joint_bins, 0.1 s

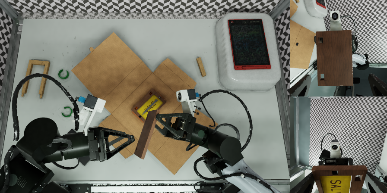R joints 34 74 26 69 -36 101, 237 -25 296, 31 91 28, 11 25 -96, 80. L joints -30 56 56 -23 47 -61, 186 52 323, 16 -95 -26, -16 -28 95, 91. Camera 155 7 851, 25 -1 -97, -1 -100 1

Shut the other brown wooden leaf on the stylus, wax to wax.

128 128 128 128 128 128 181 124 129 126 133 124 125 255
